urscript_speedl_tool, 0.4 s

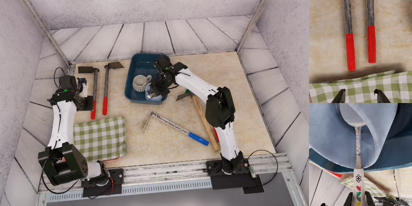R -32 834 502, -55 84 -5, 62 36 -70, 14. L -341 792 425, 0 92 40, 100 -1 2, 44. Camera 960, -2 88 48, 100 2 0

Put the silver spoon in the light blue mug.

speedl(in_tool([0.001, 0.001, 0.002, 0.00, -0.01, 0.01]), a=5) # right
rq_move(255) # right
speedl(in_tool([0.000, 0.000, 0.000, 0.00, 0.00, 0.00]), a=5) # left
rq_move(135) # left
